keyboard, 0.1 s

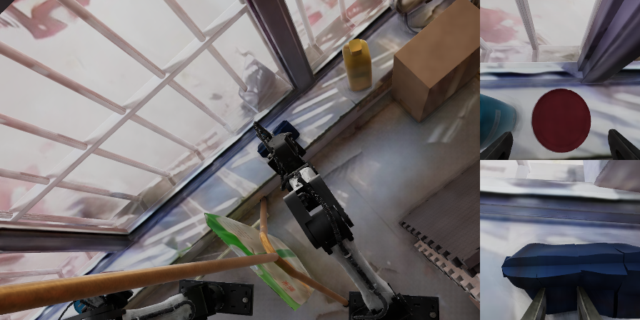R -283 1404 287, -45 76 47, 72 0 69, 30. L -786 1321 -121, -42 69 59, 79 -4 61, 94. Camera 1429, -27 95 18, 96 28 0

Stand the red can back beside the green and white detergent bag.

R> d14 f4 w9 k1 x1 L> a3 f4 w3
